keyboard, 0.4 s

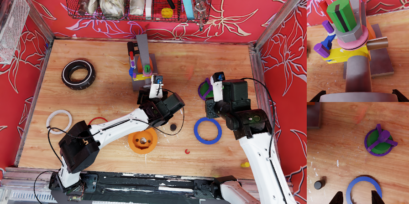R 215 668 271, -9 83 56, 99 0 15, 36. L -21 753 363, -24 48 84, 96 27 11, 76. Camera 890, -1 93 38, 100 1 0

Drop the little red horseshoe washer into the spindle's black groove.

R> x1 L> d1 w1 l1 z18
